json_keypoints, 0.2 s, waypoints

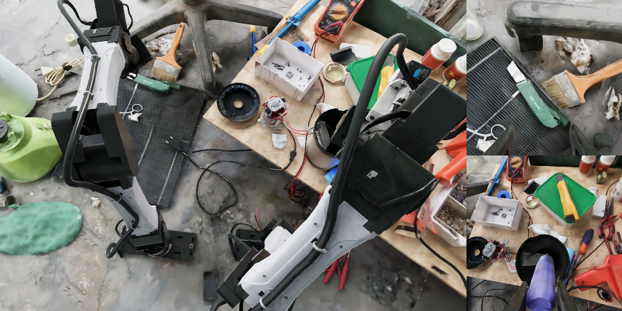R 188 -264 370, 64 -24 -73, -42 -90 -7, 27. L 469 236 139, 48 8 -87, 55 -81 22, 52. Camera -43 -43 842, 33 0 -94, 3 -100 1
{"right": {"points": [111.6, -235.1, 458.2, 198.1, -242.6, 372.1, 178.4, -284.7, 368.7]}, "left": {"points": [412.0, 225.8, 244.2, 488.9, 206.9, 147.1, 449.6, 265.0, 131.3]}}

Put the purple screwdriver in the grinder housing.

{"right": {"points": [131.7, -258.2, 436.1, 204.3, -259.8, 338.9, 189.2, -293.1, 335.1]}, "left": {"points": [440.5, 227.2, 225.4, 507.6, 220.1, 119.9, 455.5, 267.9, 107.8]}}
